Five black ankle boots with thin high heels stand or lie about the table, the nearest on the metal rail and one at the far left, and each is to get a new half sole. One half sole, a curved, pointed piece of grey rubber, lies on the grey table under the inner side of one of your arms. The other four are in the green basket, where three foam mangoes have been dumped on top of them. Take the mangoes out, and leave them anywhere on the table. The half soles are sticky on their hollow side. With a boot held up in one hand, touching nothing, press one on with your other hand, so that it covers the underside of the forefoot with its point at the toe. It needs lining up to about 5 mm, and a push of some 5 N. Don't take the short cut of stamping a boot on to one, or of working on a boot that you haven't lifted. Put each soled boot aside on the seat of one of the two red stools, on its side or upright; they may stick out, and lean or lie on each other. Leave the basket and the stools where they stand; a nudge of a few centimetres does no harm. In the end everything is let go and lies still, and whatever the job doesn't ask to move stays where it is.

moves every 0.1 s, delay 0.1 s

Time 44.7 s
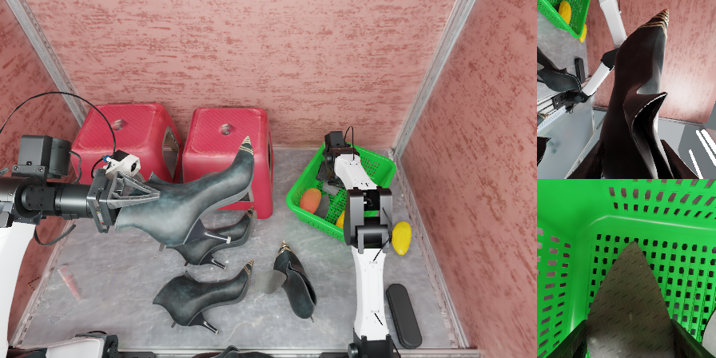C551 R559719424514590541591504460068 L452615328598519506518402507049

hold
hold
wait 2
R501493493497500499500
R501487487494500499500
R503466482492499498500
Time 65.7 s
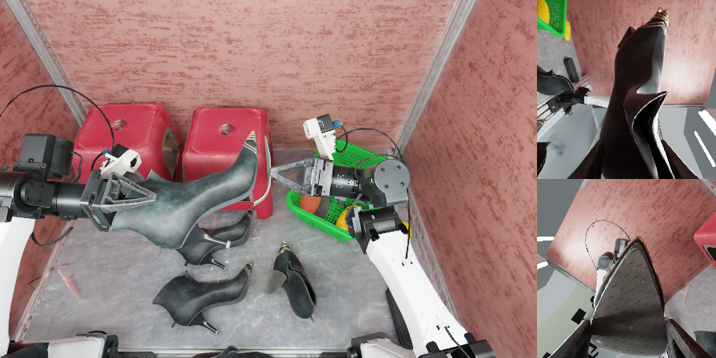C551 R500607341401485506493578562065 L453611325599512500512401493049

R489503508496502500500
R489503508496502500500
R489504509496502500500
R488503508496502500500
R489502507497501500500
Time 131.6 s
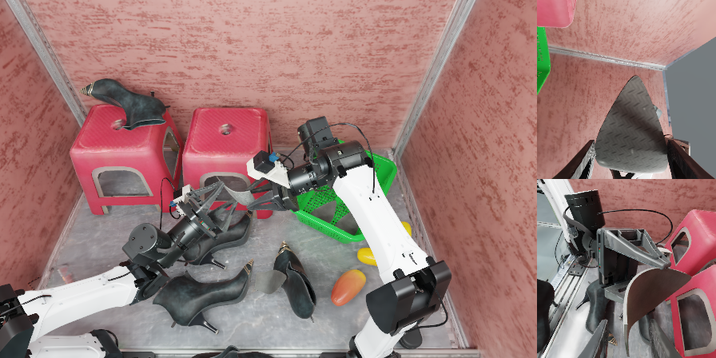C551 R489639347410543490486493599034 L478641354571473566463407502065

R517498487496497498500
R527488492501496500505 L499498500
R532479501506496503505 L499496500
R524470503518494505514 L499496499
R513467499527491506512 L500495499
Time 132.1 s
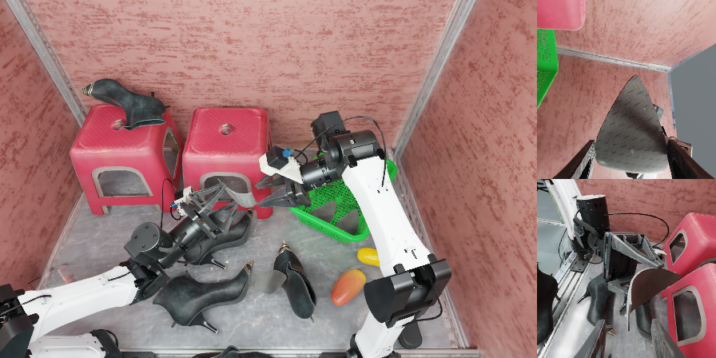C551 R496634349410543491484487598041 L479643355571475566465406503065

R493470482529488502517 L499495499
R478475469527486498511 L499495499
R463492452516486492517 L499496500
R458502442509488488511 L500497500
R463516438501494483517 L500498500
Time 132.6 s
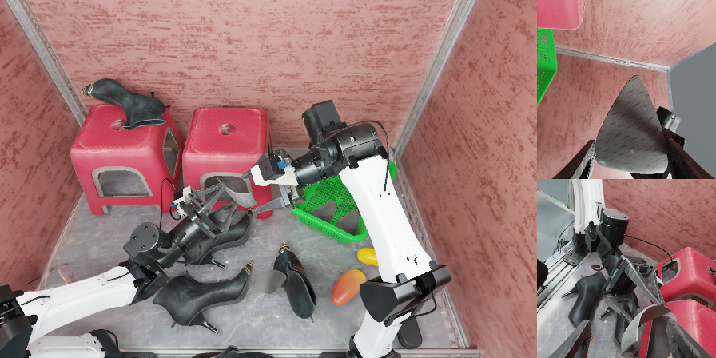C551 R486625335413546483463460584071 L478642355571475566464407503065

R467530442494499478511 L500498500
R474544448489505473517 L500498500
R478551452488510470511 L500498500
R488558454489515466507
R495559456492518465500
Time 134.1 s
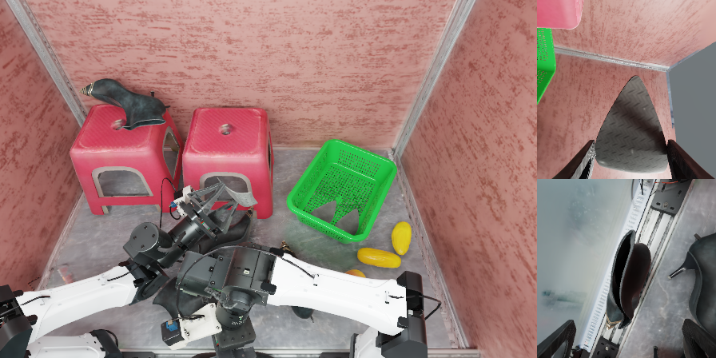C551 R476669284473592472464517592093 L478642354571474566464407503065

R506506504503501496500
R506506504503501496500
R505505503502501497500
R504504502502501498500
R503502501
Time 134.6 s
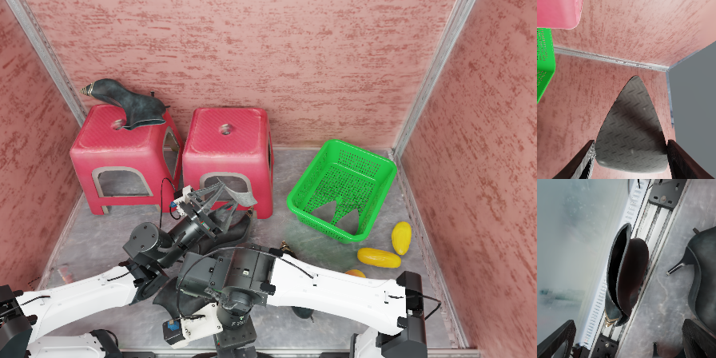C551 R477670285475593475466516593093 L478642355571474566464407502065

hold
hold
R500498500
R500498499
hold
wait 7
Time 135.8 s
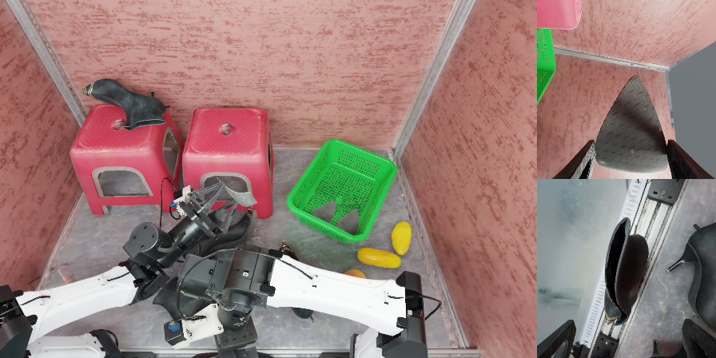C551 R478671285475594476466515593093 L478642355571474566464407502065

hold
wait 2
R492504498500500502500
R486508497501501505500
R483519493502501504500
R482527492503501502500
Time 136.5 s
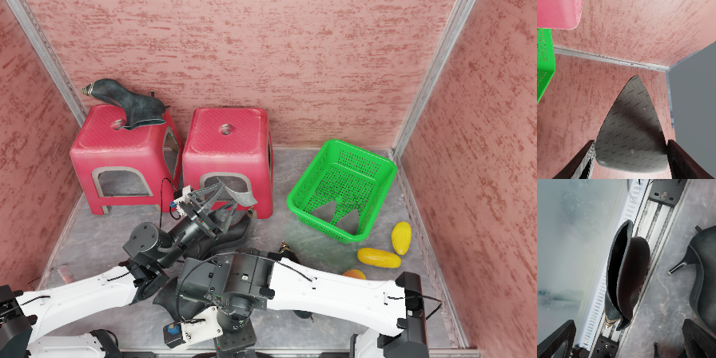C551 R477673283475594476466515593093 L478642355571474566464407502065

R481533492503500500500
R480536494503501500500
R482536496502501498500
R485535496502501497500
R488527498502500497500
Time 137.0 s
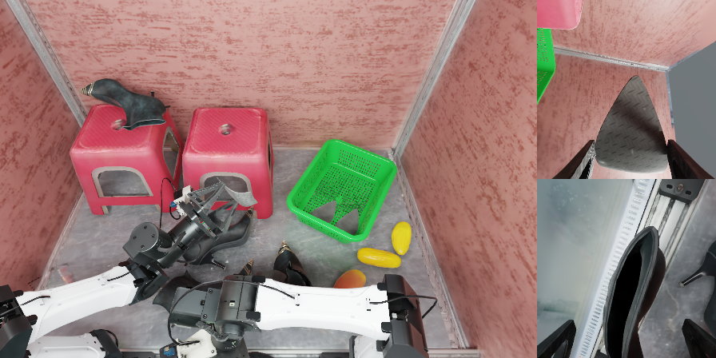C551 R474685279478595477465515592093 L478642355571474566464407502065

R492520499502500497500
R493513501501500498460
R495510502501500499460
R496508502501500499460
R498508502501500498460
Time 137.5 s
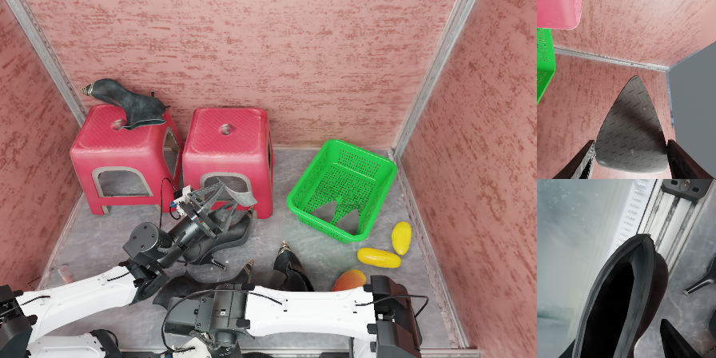C551 R472689278479595478465514592054 L478642355571474566464407502065

R498508501500500498460
R498508502500500498460
R498508501500500498460
R499507501
R499507501
R499507501
R498507501
R499507501
R499507501
R499507501
R499507501
R499507501
R499507501
R504501501500500495490 L502500497510501507500
R510495500500500493490 L504499494520502515500
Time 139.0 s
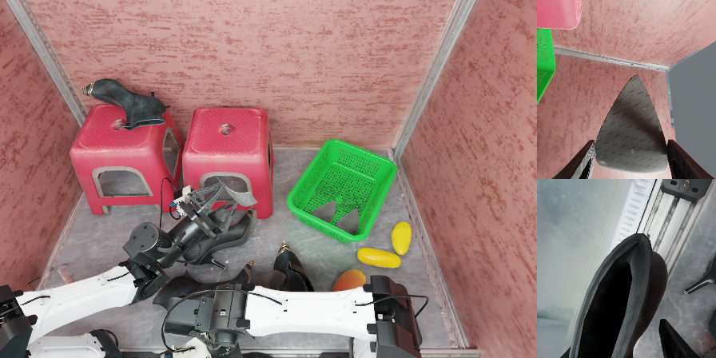C551 R472689278479595478465514592052 L478641354571474565465406501065

R511479501500501493490 L503502493531502523500
R511463501499501494490 L501506495538501528500
R510444508497506500490 L498510495542501530500
R507431516495510507490 L498513493544501531500
R512428527493518511490 L497516490545502531500
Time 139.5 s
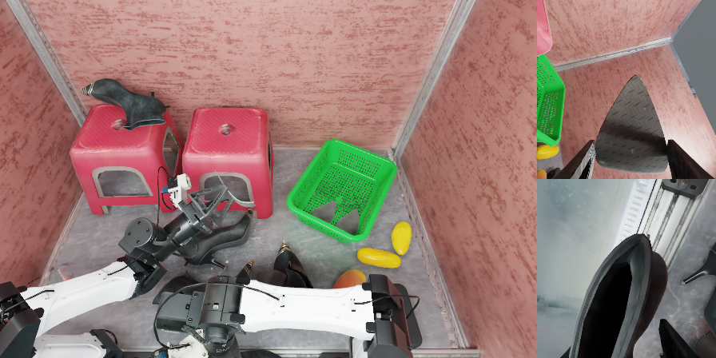C551 R472681279483596478467516593052 L478641354578471556490407465065

R518425534491524513490 L496519489546502531500
R525425537488529514490 L494523488546502530500
R527427537487531516490 L493524487546502529500
R529435537486533517490 L492525486547502528500
R530441535486534517490 L491525485547503526500
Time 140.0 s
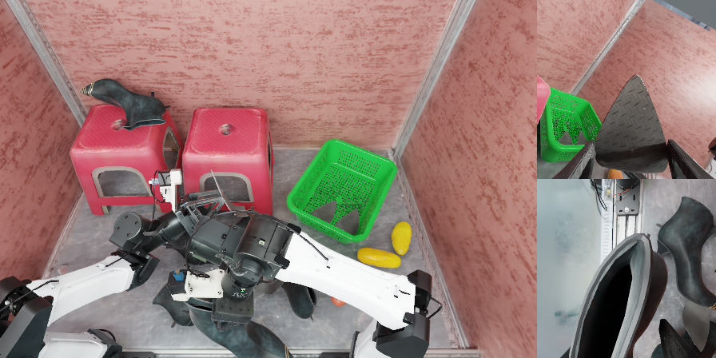C551 R479657299460590481504522597052 L474644353588473539521447418065

R530447533485534517490 L490527486547503524500
R528449532486534518490 L489528486545503523500
R527453531486533519490 L488527488538503519500
R526455530487533520490 L488524490531502516500
R526457529487533521490 L491522494519501511500
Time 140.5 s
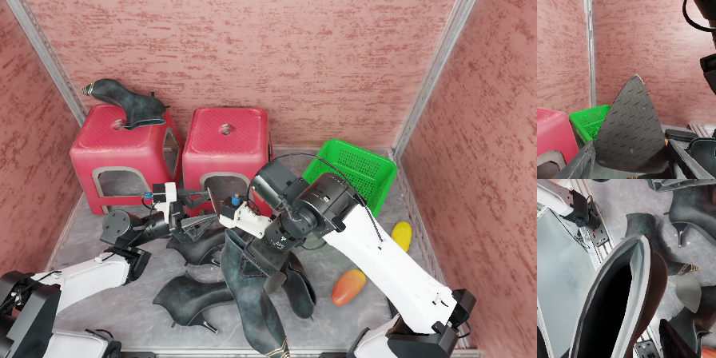C551 R491647316444582492543538582052 L469649351594478526526499404065

R525458528488532522490 L493520497509501508500
R524462528488532522490 L496517498502501505500
R523465529488531523490 L498516499498500503500
R522470531487531523490 L499515499496500502500
R522473533487530523490 L499515500496500502500
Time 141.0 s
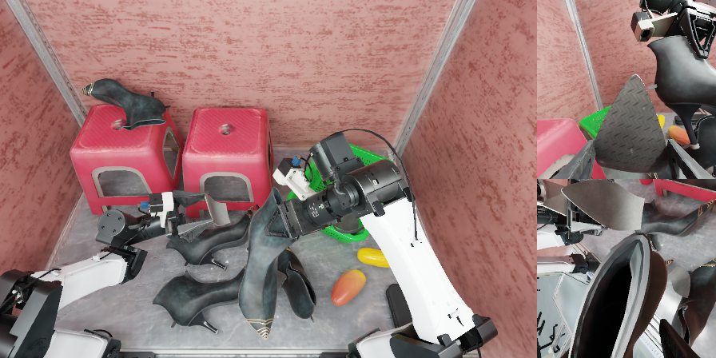C551 R505640332432573510568558545052 L467651350595480522526516405065

R520477534487529524490 L499515500495500502500
R519479535487528525490 L499515500495500502500
R517484535485527525490 L499512500495500502500
R515486536484525525490 L499508501496500501500
R510492536482523526490 L499505501497500501500
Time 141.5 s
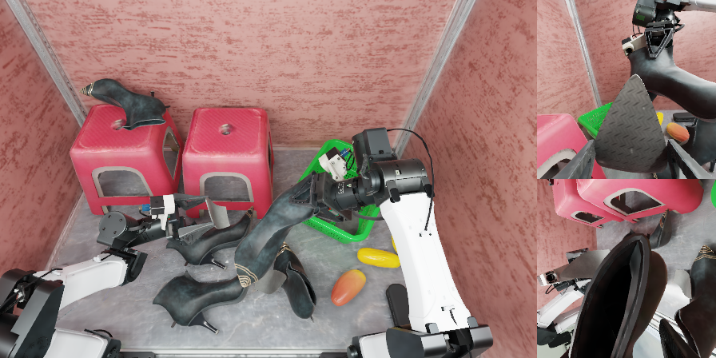C551 R518641347428564526566575497052 L467653350596482523525515404065

R506499537479521526490 L500504501
R500506535476518526490 L500502501
R495507533475517525490
R487511527475514524490
R482512522474511523490
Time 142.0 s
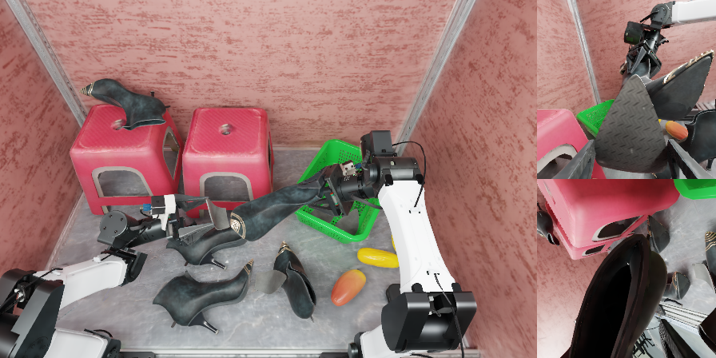C551 R522653360424559526542576451052 L467655350596483523525513404065

R478511515477507520490
R476508511480504518490
R477501504488501514490
R481493501494499512490
R487485500500498511490
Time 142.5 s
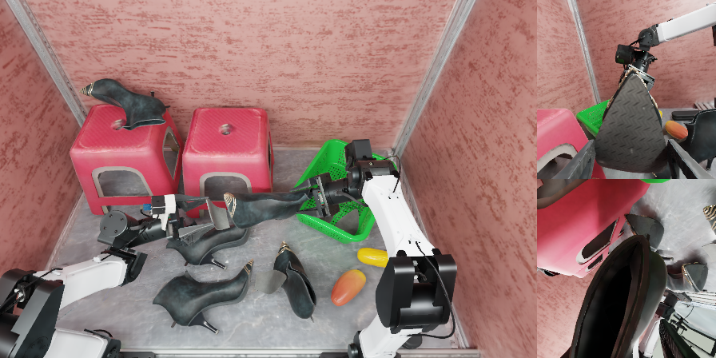C551 R517666365420557517526559423052 L467655350596484523525513404065

R490480500503497510490
R491480500503497510490
R492480500504497509490
R492480500504497509490
R492479499504497509490
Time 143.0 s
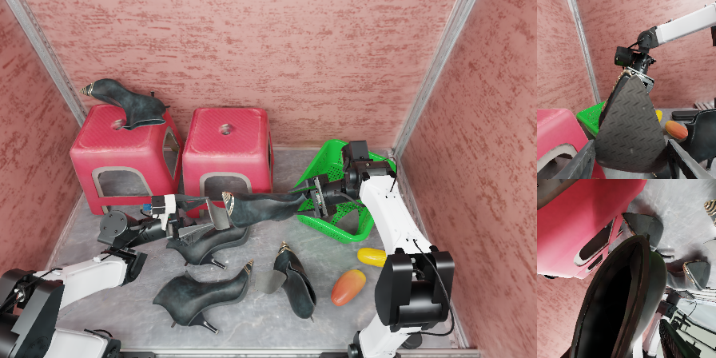C551 R516667365419556516524557422052 L467655350596484523525513404065

R493480499504497508490
R494482499504498507490
R496485500504498505490
R497488500503499503490
R499491500503499501490
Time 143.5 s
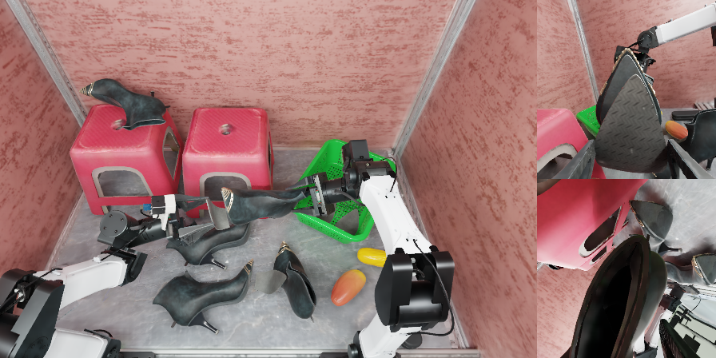C551 R514664365415550515522560423052 L467655350596484523525513404065

R500494499
R500497499
R501498498
R501499499
hold
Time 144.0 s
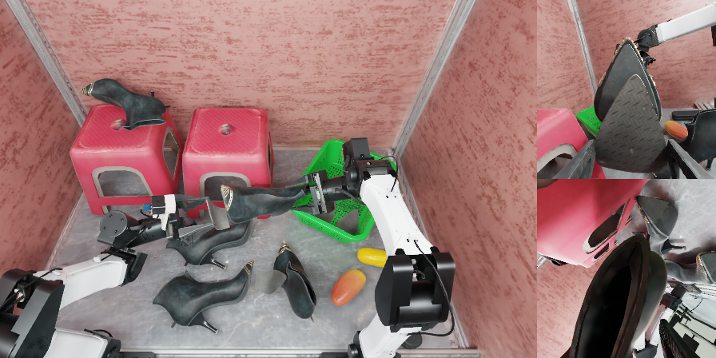C551 R514662366414549516521561424052 L467655350596484523525513404065

hold
hold
hold
L501500502498498500500
L501501504495497501500
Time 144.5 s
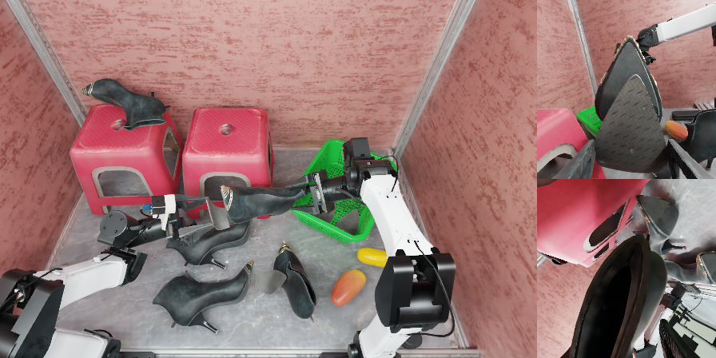C551 R514662366414549516522562425052 L467655350596484523525513404065

L502498504494496501500
L503494504495495501500
L503494503496495501500
L504495503497496501500
L505497502498496501500
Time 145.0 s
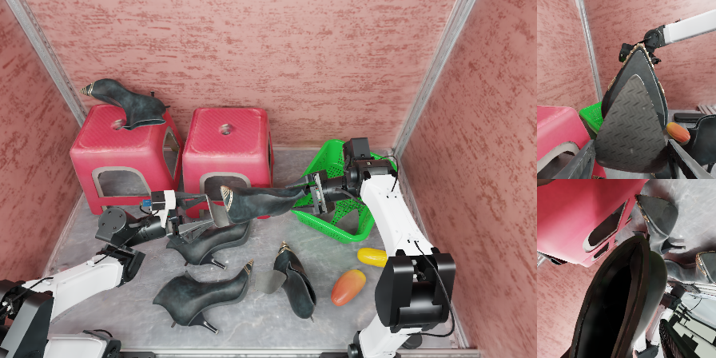C551 R514662365414549516522562424052 L467652351595485527529509405065

L506496502499497501500
L506495501
L507495502
L508496502
L509497502500498501500
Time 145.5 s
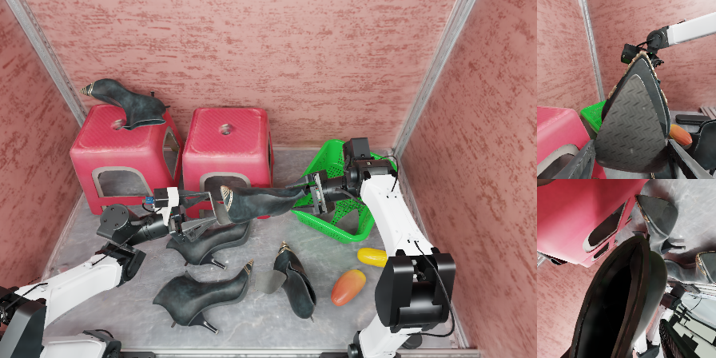C551 R514662365414549516522562424052 L469651351595486529531508405065

L508498502
L508497503
L508497502
L509496502
L508497502
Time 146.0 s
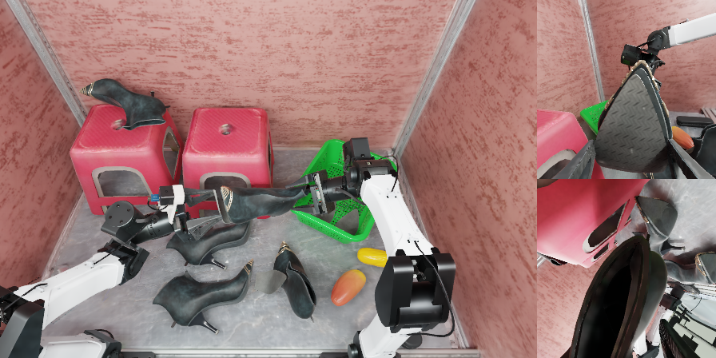C551 R514662365415550516522562424052 L472649351595487530531508405065

L509498503
L509497505
L510496506
L509497506502498500500
L510497505502498500500
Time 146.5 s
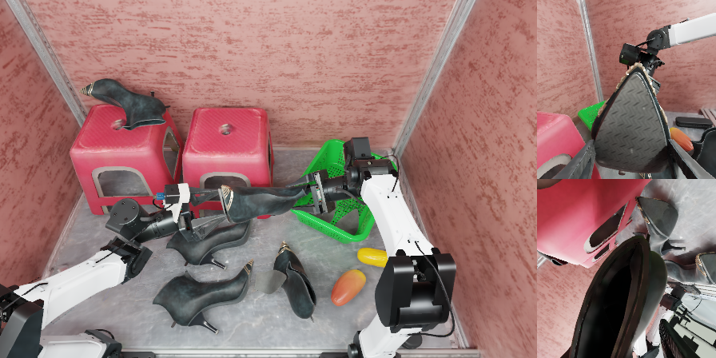C551 R514662366415550517521562424052 L474649352595488530530507405065

R498501498 L511496505502498499500
R498501498 L512496505
R497501498 L511496505
R496500497 L512496505
R494500496 L513496505
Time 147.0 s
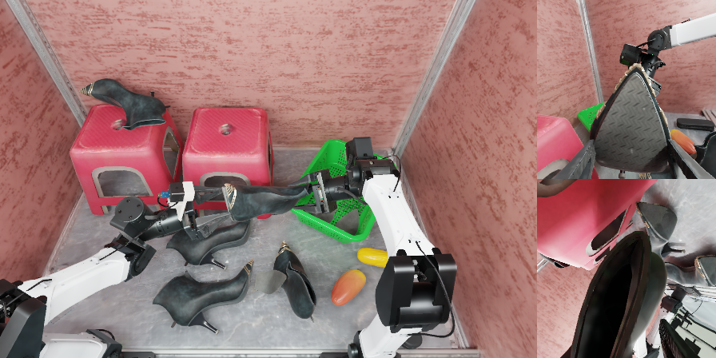C551 R516662367416551518521562424052 L477648352595487529530507405065

R494499495 L515496505
R492499494498498502490 L513498505
R491498493498497503490 L513500506
R490498492497497504490 L500500500500500500500
R490497491497497504490 L500500500
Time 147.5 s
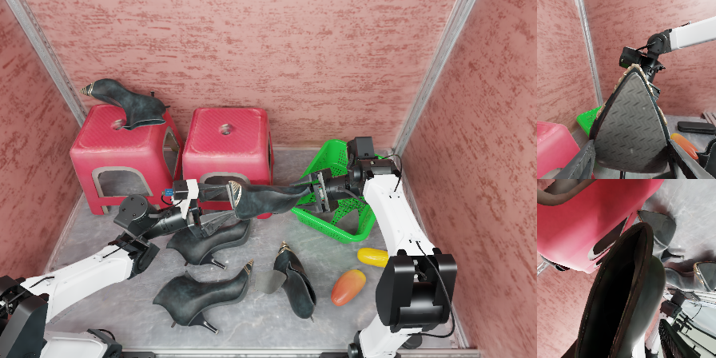C551 R517663368417552520521563425052 L479646353595486529530508405065

R489497491497497504490
R489497491497497504490 L502501498
R490497491497497504490 L502500498
R492497491497497504490
R492498491497497504490 L502501500
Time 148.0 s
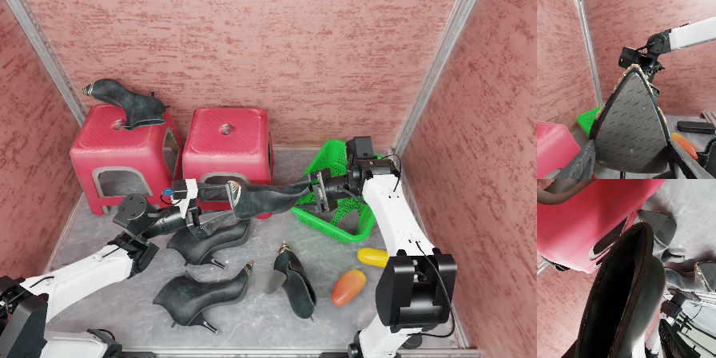C551 R516663368417552520522563425052 L478646353595486529530508405065

R492498491497497504490 L502501500
R492498491497497504490 L500501498500500500517
R492498491497497504490 L499502497500500500517
R493498492497497504490 L497502496500501500523
R494498494497498504490 L497504493499502500513
R495499495497498504490 L498506493499501500508
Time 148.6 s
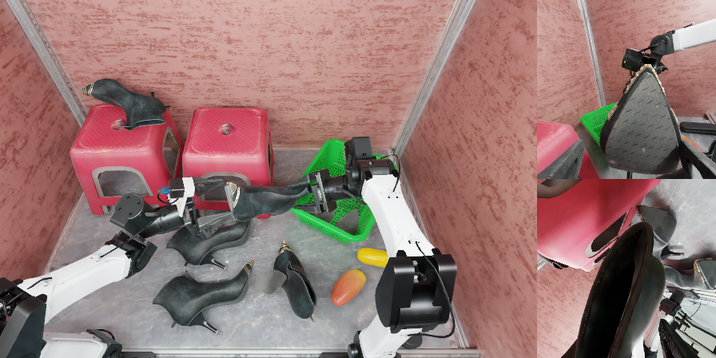C551 R515663366416552518523563425052 L476645354594485531532509406093

R497499497498499503490 L499507493
R498499498498500503490 L500508494
R500500499 L500510496497501501500
L501511496497501501500
L501512496497501501500
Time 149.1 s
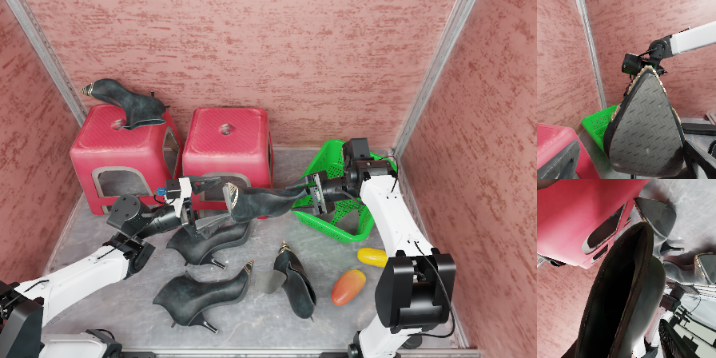C551 R514663365415550516522561424052 L476644353594484530532510406094

R501498501 L502512496496501502500
R501498501 L501512497496501502500
R502500502 L501509498497501501500
R502502503 L501505498
R503503503 L501504498
